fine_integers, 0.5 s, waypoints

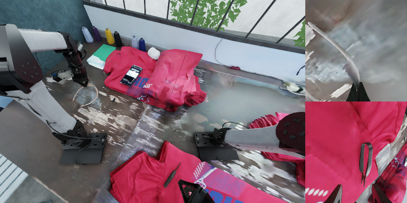R -172 -116 96, 48 45 -75, 53 53 66, 43. L 305 384 68, -16 15 -98, 91 41 -8, 4. Camera -85 0 563, 49 -2 -87, -2 -100 1
-17180,-11641,9632,10331,24864,9302,4313,30502,38439,6827,-15920,-24538,-661,446

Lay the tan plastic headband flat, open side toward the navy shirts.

-16958,-11284,9683,10220,24791,9454,4378,30511,38407,6793,-16366,-24226,-579,0
